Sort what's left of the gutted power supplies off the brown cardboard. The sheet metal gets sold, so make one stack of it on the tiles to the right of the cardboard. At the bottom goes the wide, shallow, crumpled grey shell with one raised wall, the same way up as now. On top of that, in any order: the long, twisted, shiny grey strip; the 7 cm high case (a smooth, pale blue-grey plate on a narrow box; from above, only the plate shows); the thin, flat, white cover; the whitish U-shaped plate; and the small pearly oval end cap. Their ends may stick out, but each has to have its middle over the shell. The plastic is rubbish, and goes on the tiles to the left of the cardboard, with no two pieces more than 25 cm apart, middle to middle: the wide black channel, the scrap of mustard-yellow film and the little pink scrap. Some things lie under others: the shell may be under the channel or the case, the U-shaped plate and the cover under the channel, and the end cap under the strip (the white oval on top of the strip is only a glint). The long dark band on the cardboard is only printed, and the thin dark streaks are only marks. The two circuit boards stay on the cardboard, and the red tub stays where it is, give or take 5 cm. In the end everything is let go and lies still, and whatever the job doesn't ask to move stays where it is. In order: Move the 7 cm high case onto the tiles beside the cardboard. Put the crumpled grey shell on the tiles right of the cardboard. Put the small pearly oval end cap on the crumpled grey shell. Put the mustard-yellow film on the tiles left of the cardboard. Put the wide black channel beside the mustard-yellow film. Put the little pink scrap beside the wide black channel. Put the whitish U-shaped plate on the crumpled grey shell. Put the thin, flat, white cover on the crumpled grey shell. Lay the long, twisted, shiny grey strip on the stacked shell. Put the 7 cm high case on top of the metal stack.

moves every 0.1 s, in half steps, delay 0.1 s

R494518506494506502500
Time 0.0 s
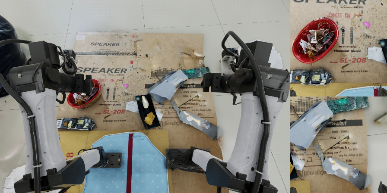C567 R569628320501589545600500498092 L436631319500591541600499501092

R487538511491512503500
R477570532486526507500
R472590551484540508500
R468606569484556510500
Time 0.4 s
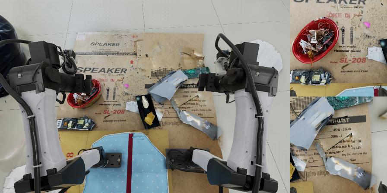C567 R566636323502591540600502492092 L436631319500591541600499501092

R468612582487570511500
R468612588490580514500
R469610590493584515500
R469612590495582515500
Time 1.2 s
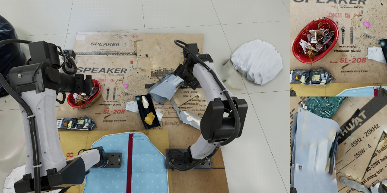C567 R553677351510597523574508434092 L436631319500591541600499501092

R479522576517528507500
R487500553514518503500
R491488535511510500500
R494482525510506498500
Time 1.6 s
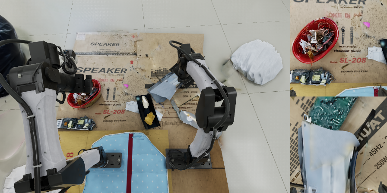C567 R551685359510596524564513424092 L436631319500591541600499501092

R496482523510502498500
R496482523508500499500
R497484520508500497500
R495486517506500498500
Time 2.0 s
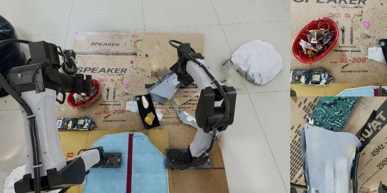C567 R551683360510596526563514424092 L436631319500591541600499501092

R497494510
R500500506
hold
hold
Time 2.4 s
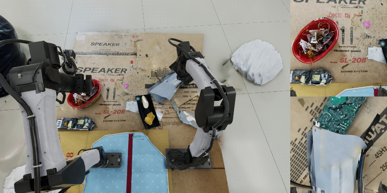C567 R550682362511595528563515424092 L436631319500591541600499501092

hold
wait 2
R500518489498500501500
R499536479494502500500
R501556474491502499500
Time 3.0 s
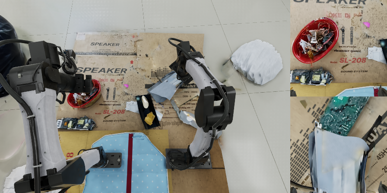C567 R550683363511595529563516424092 L436631319500591541600499501092

R503566473489502500500
R502562487493500498500
R499558492493500498500
R494544500496500499500
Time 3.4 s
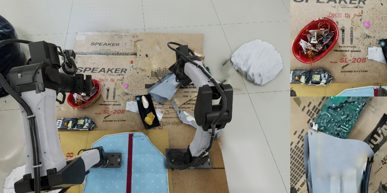C567 R550689363511595530563517424092 L436631319500591541600499501092

R487534505
R488534502493500498500
R491532505494500496500
R497530503494500494500
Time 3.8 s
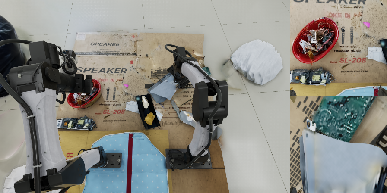C567 R549695365511595528563515424092 L436631319500591541600499501092

R499528504494500494500
R501518502494500496500
R499510498
R499502496
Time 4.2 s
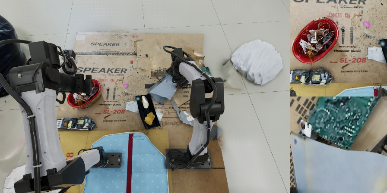C567 R549699366514596525563511423092 L436631319500591541600499501092

R498500494
R497502492
R497502492
R497502492
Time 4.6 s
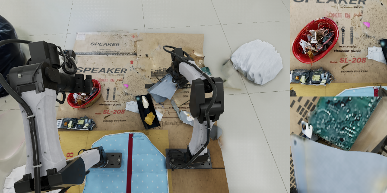C567 R549699366514596525563511423092 L436631319500591541600499501092

R499502496
hold
hold
R502502495500500500460
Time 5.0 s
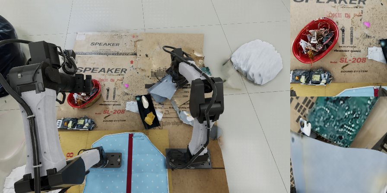C567 R548699366514596524563510423092 L436631319500591541600499501092

R507502489500500500460
R505488496503500501460
R503472501504500501460
R501448504507500502460
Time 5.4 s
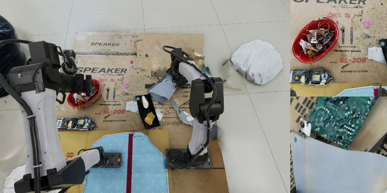C567 R548699366514596524563510423086 L436631319500591541600499501092

R501424508509500501490
R493400511511500502490
R488382513516500503490
R485388501514500503490
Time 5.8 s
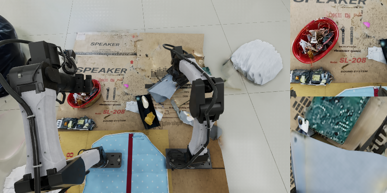C567 R548695364515597520563506423086 L436631319500591541600499501092

R488402491511500502490
R494426494511500500490
R498444501511500502490
R500452506511502502490
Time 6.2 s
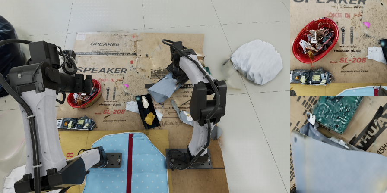C567 R547687362515597519564505423086 L436631319500591541600499501092

R500452506511502502490
R499452509513500502490
R501456508513500502490
R500460506511500502490
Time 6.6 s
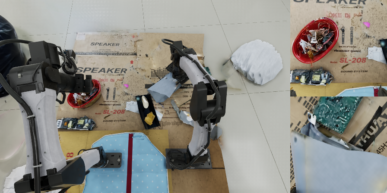C567 R547685362515597520563506423086 L436631319500591541600499501092

R499472504509500501490
R501488504
hold
hold
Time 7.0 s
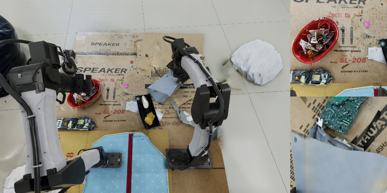C567 R547680363514596524563510423086 L436631319500591541600499501092

hold
hold
hold
R500504500
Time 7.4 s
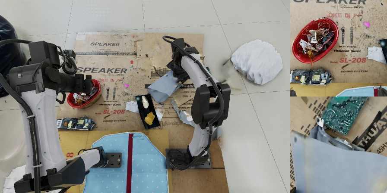C567 R547680363514596525563510423086 L436631319500591541600499501092

R499504498
R501504497
R501504497
R499504498
R522488490501500502490
R547470483504502501490
R588476466500502500490
R628488454
R654504444492502501490
R658516436488498502490
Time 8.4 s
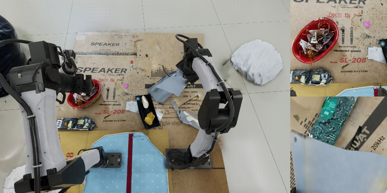C567 R562676359516595527559512420086 L436631319500591541600499501092

R651512435491496503490
R646508434493494505490
R642502429495494504490
R640502424497494503490
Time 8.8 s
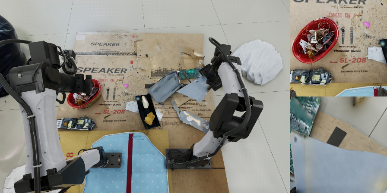C567 R590677349518596522554509416086 L436631319500591541600499501092

R634504413498494505490
R630506406496494506490
R622508396496494506490
R614510391496494506490
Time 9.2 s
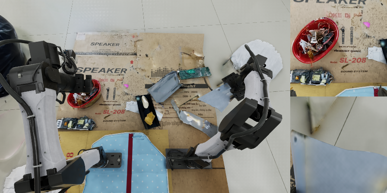C567 R617677335520596519548507413086 L436631319500591541600499501092

R601514380498496507490
R592516371498496507490
R577522361496496508490
R568522358498496507490
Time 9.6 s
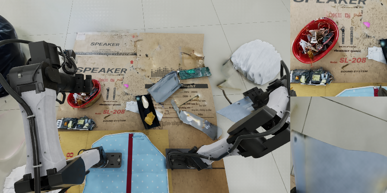C567 R638678313521597516542506409086 L436631319500591541600499501092

R555524352499494509490
R548524351500494506490
R540528347502494506490
R532532348502492506490
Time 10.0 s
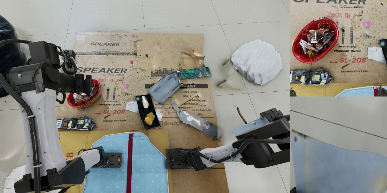C567 R650680287521597512536504407086 L436631319500591541600499501092

R528534347504490505490
R523540347505490507490
R516552356505488509490
R517560366505486509490
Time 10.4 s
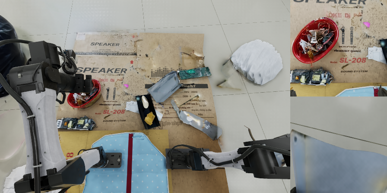C567 R657682258522597510532503405086 L436631319500591541600499501092

R513562406507484508490
R507560438507484508490
R498568477509486507490
R495576498509488507490
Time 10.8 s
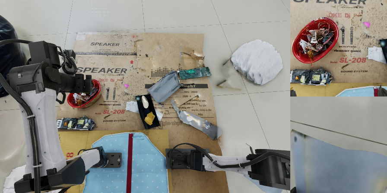C567 R658690240518598510534503406086 L436631319500591541600499501092

R498574505510492505490
R492576507509494507490
R489560506509496507490
R481546507510496509490
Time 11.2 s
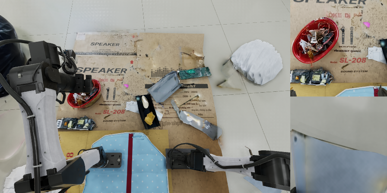C567 R662696240522597510536501407086 L436631319500591541600499501092

R479538507510496511490
R479536507510496511490
R481536507509496512490
R481536507509498512490
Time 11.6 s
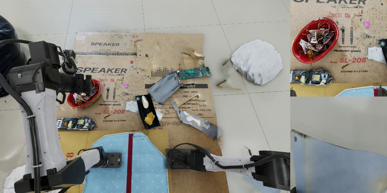C567 R662697240522597510537502407086 L436631319500591541600499501092

R481530505508498510490
R485518505506498506490
R492508503
R495506504
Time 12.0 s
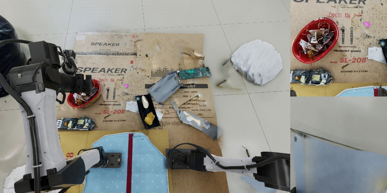C567 R660700240519597514538506408086 L436631319500591541600499501092

R494506502
R494506502
R496504501
R496504501
R496504501
R498504501
R498504501
R498504501
R498504501
R498504501
R498504501
R498504501
R498504501
R498504501
R498504501499500503514
R498504501499500503506
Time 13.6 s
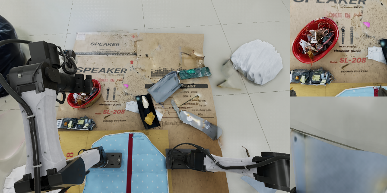C567 R660700240519597514538506408086 L436631319500591541600499501092

R498504501498500501505
R504490499
R517464494501500491500
R524448491502502489500
